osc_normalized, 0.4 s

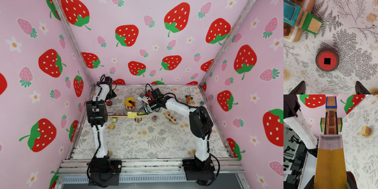R 290 92 201, -38 89 -25, 59 3 -80, 38. L 501 351 85, 22 17 -96, 60 -80 -1, 69. Camera -114 86 904, 63 -2 -78, -2 -100 2

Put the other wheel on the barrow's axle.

[0.000, 0.000, 0.000, 0.000, 0.000, 0.000, 1.00, 0.013, 0.010, -0.075, 0.003, 0.001, -0.004, -0.51]
